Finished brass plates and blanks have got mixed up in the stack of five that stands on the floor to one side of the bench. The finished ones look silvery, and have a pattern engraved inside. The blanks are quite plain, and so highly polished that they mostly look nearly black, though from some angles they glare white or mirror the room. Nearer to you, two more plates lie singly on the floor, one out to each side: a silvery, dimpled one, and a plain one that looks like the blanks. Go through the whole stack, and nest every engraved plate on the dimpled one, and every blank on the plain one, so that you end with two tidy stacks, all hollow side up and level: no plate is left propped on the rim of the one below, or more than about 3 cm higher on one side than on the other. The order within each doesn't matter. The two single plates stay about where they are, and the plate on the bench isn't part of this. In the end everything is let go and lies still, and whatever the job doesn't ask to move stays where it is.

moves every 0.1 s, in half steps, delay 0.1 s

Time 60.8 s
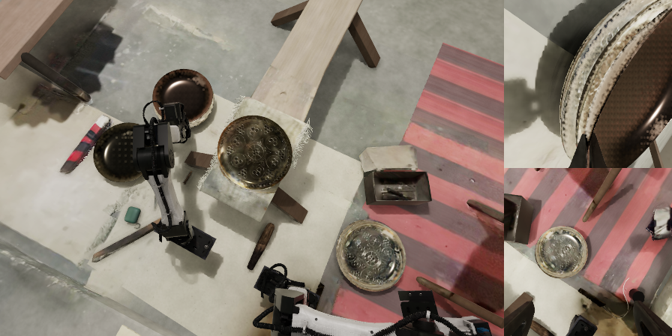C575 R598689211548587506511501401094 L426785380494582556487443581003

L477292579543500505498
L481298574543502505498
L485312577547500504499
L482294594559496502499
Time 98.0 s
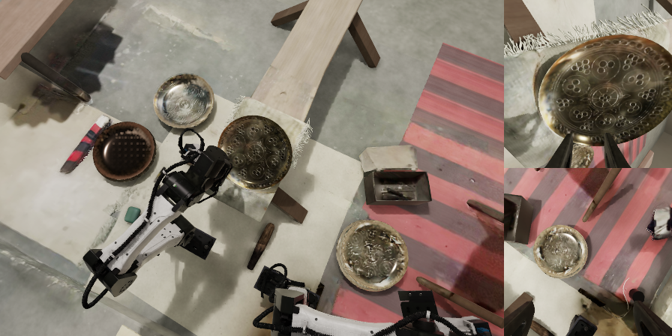C575 R598689211548588506511501401094 L479715315532579553549439562030

L415536513482462500500
L420538515484462499500
L427536519486464498500
L435540526487468496500
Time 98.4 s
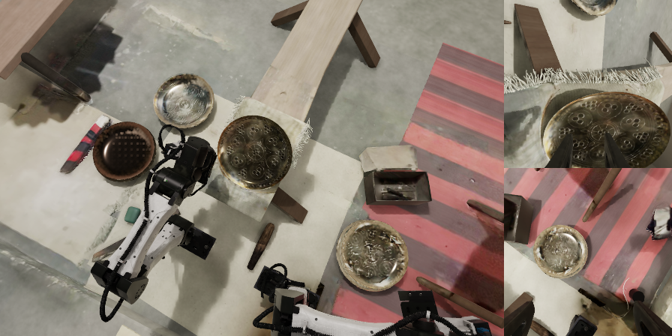C575 R598689211548588506511501401094 L465718321519580557534441573030

L440544532488468495500
L447552538490472494500
L453556541492476493500
L457560544492480493500
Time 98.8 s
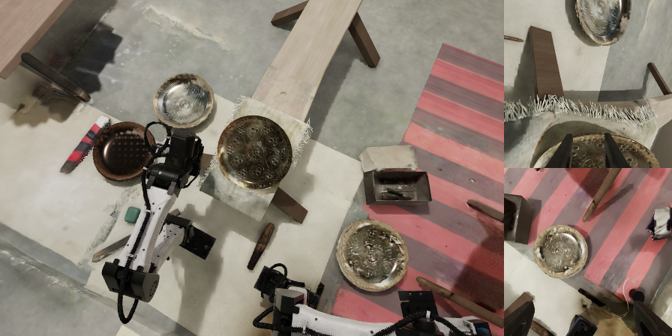C575 R598689211548588506511501401094 L453723328508581558518442579030

L462560546496482493500
L468560547498484492500
L470564548498486492500
L471564550498488492500
